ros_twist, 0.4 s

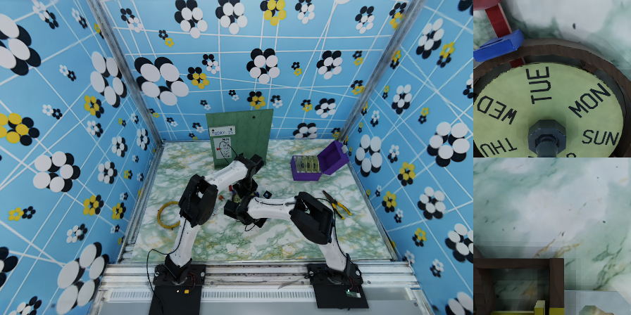R 248 -34 24, 45 -38 -81, -65 -76 0, 15. L 325 38 57, 1 -2 -100, 51 -86 2, 40. Camera -129 66 893, 64 1 -77, 0 -100 -2

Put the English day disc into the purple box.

right_twist: {linear: {x: 0.000, y: 0.000, z: 0.000}, angular: {x: 0.00, y: 0.00, z: 0.00}}
right_gripper: {position: 0.000}
left_twist: {linear: {x: 0.000, y: -0.002, z: -0.029}, angular: {x: 0.00, y: -0.01, z: 0.00}}
left_gripper: {position: 0.041}
